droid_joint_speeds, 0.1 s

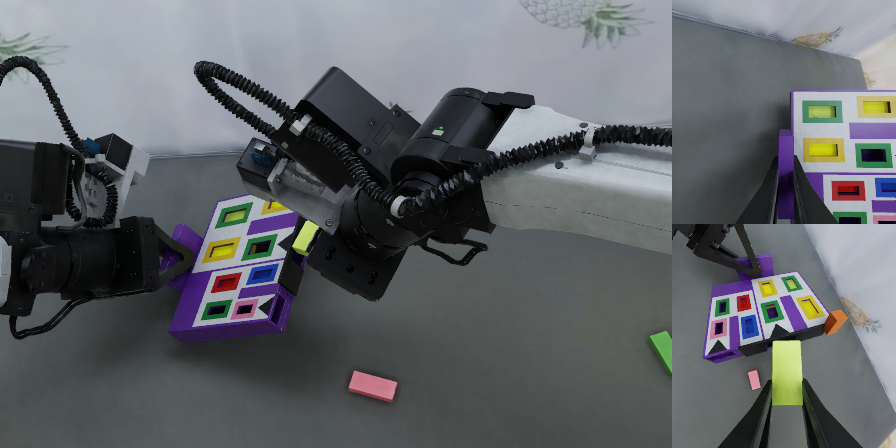R joints 54 97 78 -47 10 -9, 261 -4 149, 39 22 -90, 83 -51 23, 28. L joints -11 91 36 2 35 -14, 319 154 58, 39 -65 -65, -29 -76 58, 12. Camera -183 35 808, 58 -4 -81, -7 -100 0

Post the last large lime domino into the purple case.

[-0.01, 0.14, 0.00, -0.01, 0.00, -0.02, 1.00, 0.06, 0.03, 0.03, -0.05, 0.07, 0.07, 1.00]
